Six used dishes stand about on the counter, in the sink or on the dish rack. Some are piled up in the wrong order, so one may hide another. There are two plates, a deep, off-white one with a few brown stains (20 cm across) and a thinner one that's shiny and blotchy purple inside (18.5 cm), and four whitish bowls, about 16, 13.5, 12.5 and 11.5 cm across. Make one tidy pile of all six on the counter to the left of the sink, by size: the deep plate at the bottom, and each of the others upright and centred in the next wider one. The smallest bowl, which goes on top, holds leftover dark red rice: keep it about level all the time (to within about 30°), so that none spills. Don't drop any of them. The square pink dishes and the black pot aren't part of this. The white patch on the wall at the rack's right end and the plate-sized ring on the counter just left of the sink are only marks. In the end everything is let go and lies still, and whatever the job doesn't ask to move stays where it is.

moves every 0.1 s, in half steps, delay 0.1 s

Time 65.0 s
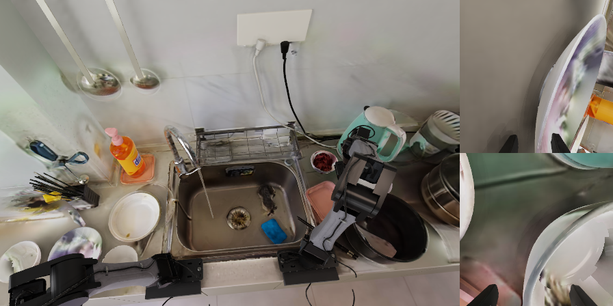C555 R614710365537593502593463497065 L361720280478562576479421558031

R493506491496498504500 L488494501499500508500
R493506491496498504500 L488494501499500506500
R493506491496498504500 L488494501499500506500
R493506491496498504500 L488494501497500506500
R493506491496500504500 L488494501497500506500
R495504491496500504500 L488494501497500506500
R495504493 L488494501497500506500
R495504493 L488494501497500506500
R495504493 L488494499497500506500
R495504493 L490494497499500506500
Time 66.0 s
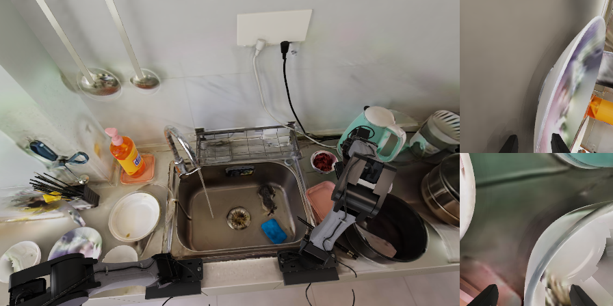C555 R614711365537593502593463498065 L361720280478562576480421558031

R495504493 L492492497
R495502493 L492492497
R495502493 L494494497
R496500496 L494494497
R496500496 L494494497
R496500496 L494494497
R496500496 L494494497
R496500496 L494494497
R496500496 L494494497
R496500498 L496494498
L496494498
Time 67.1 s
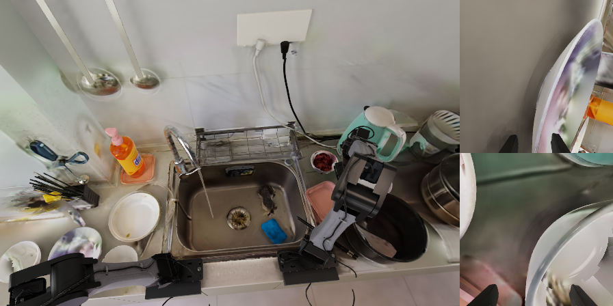C555 R614711365536593501593464498065 L360720280477561576480421558031

L496496498
L496496498
L496496498
L496496498
L496496498
L496496498
L496496498
L496496498
R500498502502500500460 L496496498498500502469
R500498502502500500460 L496496498498500502469
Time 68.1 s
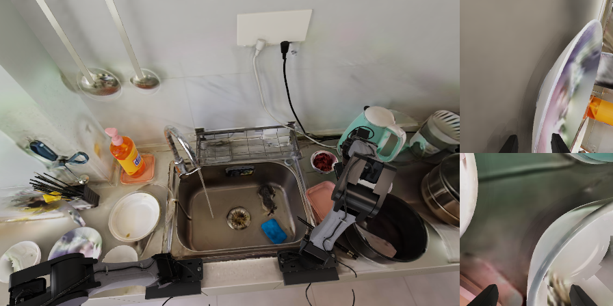C555 R614711364536593501593464498056 L360720280477561576481421558022

R500498502500500500460 L496496498498500502487
R500498502500500500473 L498496498498500502495
R500498502502500500484 L498496498498500502495
R502498502502500500490 L498496498498500502495
R502498502502500500490 L498496498
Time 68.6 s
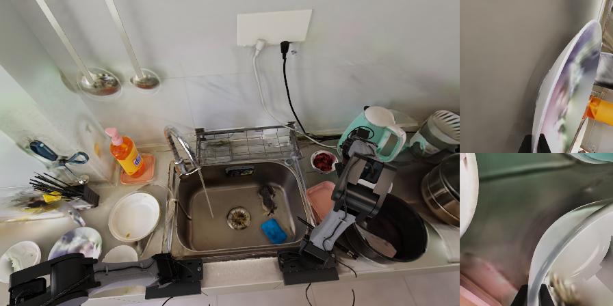C555 R614711364536593501593464499011 L360719280477561576481421558006

R502498502502500500490 L498496498
R497476508 L498478498
R492454513 L498460498
R484422520 L502430502
R481392526502500496490 L505404509504502498495
R469386525505496493490 L514406522506508497495
R452390513505494491490 L522422535509516495495
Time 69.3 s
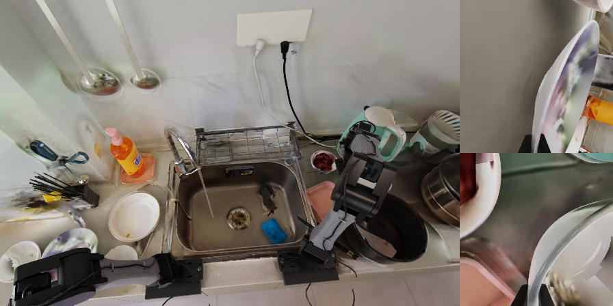C555 R611704365531595498595469501011 L358711278474564572485424563006

R440400495503492490490 L533442546511520493495
R453408489505496491490 L533460542511518491495
R455406491509492489490 L538458553509528493495
R453408492514490487490 L541450561506536499495
R435414490514482487490 L542452569504542502495
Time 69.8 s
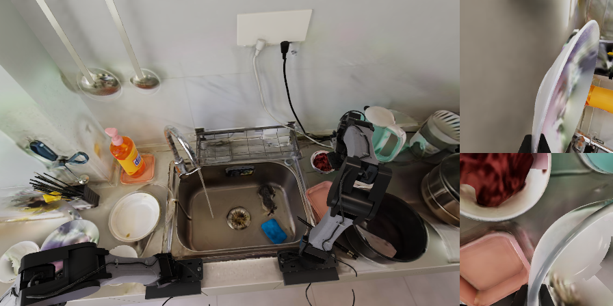C555 R599695365529596497595471509011 L360703284483565574493424565006

R425420487514476487490 L546458568506540501495
R423430483513476489490 L545466560506538499495
R424448475509474491490 L544474553504534498495
R423464469507474493490 L544476553504534498495
R421470469507472493490 L544478555504534498495
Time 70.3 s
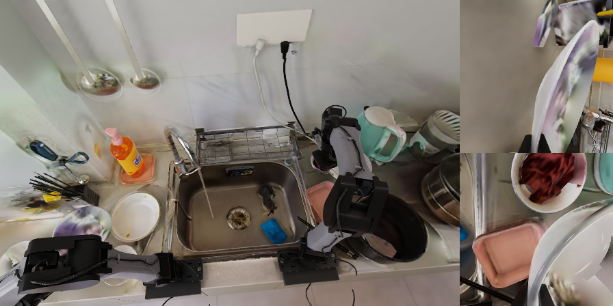C555 R583685363530595506592470526011 L365700294499567575514426566006

R421472473509470493490 L546478556504536496495
R422472475513470493490 L546480554502536496495
R426474477513472493490 L544480551502534496495
R426478475513472493490 L552484556500538496495
R426480477513472495490 L557486561498542498495
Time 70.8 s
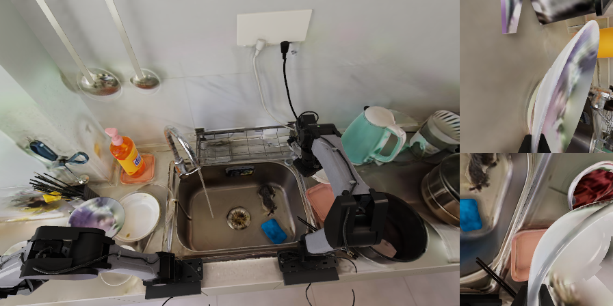C555 R565684358527595512583471548011 L370700304513569571533429563006

R426484477513472495490 L563490566498546498495
R428484478513472495490 L567492564496548496495
R428484478513472495490 L572500557495546487495
R428484478514472498490 L575506551492542481495
R430484478514472498490 L579512529492528467495
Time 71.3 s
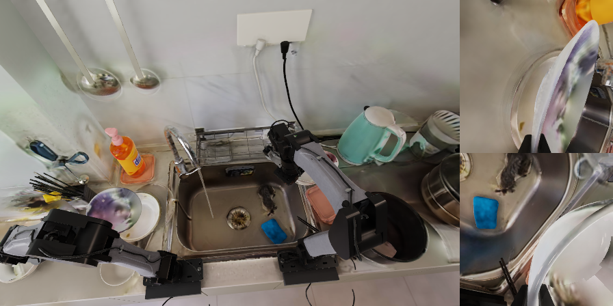C555 R547685353523596517568471567011 L377701317529574561555435552006

R430484478514472498490 L584518508491516453495
R430486480514472498490 L569516494493506453495
R428486482514472500490 L559514491495502457495
R427488486514472500490 L551510492496500463495
R425490489514470500490 L549506494498500466495
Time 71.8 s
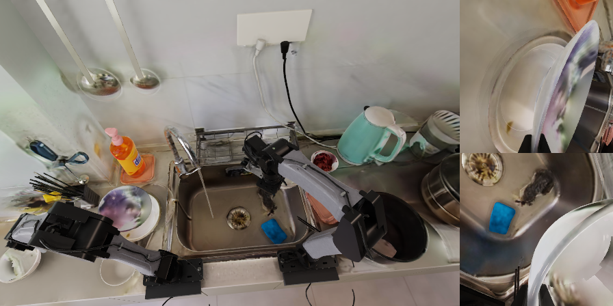C555 R530686347518596523550471582011 L383702321539574555557433549006

R420492495514470500490 L547506493498500466495
R416488498516470502490 L549506494498500466495
R409484502517470506490 L549506494498500466495
R407476507519470510490 L547506493498500466495
R428474514521478510490 L547506493498498466495
